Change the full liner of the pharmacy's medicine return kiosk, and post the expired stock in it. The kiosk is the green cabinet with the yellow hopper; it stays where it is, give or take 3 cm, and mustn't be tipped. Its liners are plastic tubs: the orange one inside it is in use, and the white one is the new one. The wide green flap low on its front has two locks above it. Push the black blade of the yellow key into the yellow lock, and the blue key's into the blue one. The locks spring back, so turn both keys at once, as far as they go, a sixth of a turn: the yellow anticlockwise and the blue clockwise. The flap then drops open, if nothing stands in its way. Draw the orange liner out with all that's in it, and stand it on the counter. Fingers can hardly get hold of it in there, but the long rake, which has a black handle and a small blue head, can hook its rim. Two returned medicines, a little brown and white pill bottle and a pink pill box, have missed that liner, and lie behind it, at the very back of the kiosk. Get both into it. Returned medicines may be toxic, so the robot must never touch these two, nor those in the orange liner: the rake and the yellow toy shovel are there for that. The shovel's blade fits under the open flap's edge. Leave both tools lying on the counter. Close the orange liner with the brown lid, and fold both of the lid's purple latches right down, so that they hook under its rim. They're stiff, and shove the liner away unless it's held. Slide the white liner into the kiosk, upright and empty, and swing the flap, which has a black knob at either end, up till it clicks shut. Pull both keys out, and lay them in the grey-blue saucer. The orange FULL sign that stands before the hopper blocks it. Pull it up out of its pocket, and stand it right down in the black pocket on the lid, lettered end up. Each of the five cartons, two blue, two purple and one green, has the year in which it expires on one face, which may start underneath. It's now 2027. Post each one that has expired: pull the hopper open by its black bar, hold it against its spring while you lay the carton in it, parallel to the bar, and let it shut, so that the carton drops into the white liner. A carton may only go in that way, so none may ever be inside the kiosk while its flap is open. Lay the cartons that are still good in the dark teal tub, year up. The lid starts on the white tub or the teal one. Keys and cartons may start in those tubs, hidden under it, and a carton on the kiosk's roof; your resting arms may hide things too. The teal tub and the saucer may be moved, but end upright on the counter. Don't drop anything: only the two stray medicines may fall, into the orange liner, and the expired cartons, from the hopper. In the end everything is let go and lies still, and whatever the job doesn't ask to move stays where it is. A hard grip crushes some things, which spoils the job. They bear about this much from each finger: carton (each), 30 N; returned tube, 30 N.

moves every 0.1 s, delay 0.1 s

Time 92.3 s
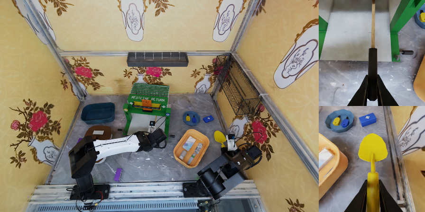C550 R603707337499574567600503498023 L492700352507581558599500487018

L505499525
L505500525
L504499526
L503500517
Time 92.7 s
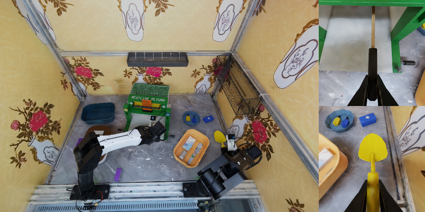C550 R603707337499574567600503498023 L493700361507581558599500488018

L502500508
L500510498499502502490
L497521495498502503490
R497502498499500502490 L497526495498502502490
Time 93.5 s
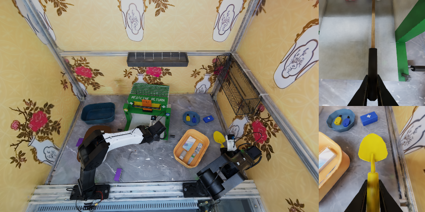C550 R600706335498575566600504498023 L492706364507581558599501487018

R426485473498490504490 L496516494
R421500477496488504490 L495508483499501502490
R423506480494488503490 L495502473501501501490
R433506481493491501490 L490502464
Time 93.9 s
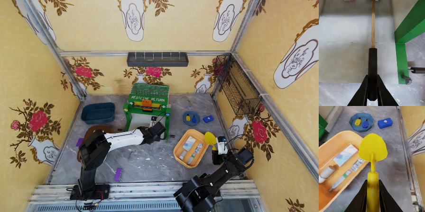C550 R581699329495574567600500509023 L493708365508580559599500487018

R442507480492496499490 L487500457499502501490
R457506484494502498490 L481499455499503501490
R470505489495507498490 L477499454499504500490
R482502494498513499490 L474499453499504500490
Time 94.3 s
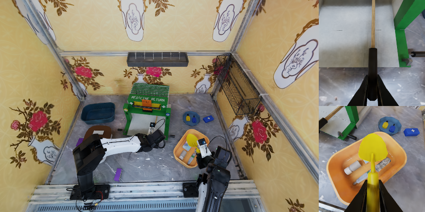C550 R560698326485573567596494529023 L491709355509580560599501484018

R487498500501515499490 L475499453499505500490
R484492504503516501490 L476500454500505500490
R480486508505515502490 L476500455500505500490
R462485510506513506490 L473502454500505501490
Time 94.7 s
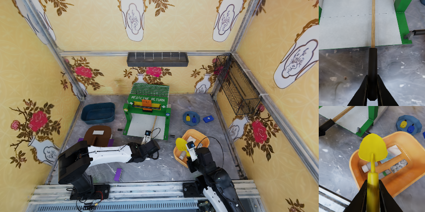C550 R544699321477576560591495542023 L484709339513580558597501477018

R444482513508510511490 L470502455500504502490
R433491515509510514490 L468503456500504502490
R428500516508509516490 L468503457500503502490
R429509519509509516490 L467503458501503503490
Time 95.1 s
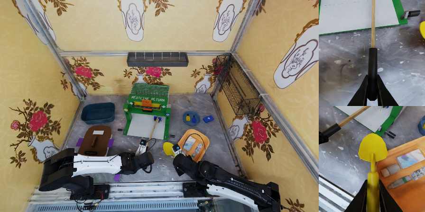C550 R525703318473579555587496549023 L478709325518581556595500470018

R429515520509507515490 L467503459501503503490
R440519521508506511490 L471503460500502502490
R447519521507505508490 L475503463499502501490
R463504519507505508490 L479503477
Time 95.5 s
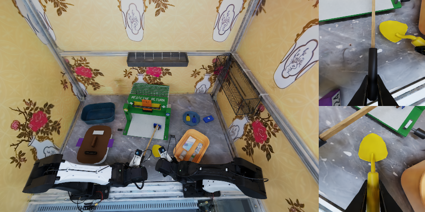C550 R509716319475580554588496547023 L473709310523581554593498463018

R473491515507504509490 L481504490501498503490
R485487509506503508490 L482505498501497504490
R490487508505503506490 L483505500502497504490
R492489507505503504490 L484505501502498504490
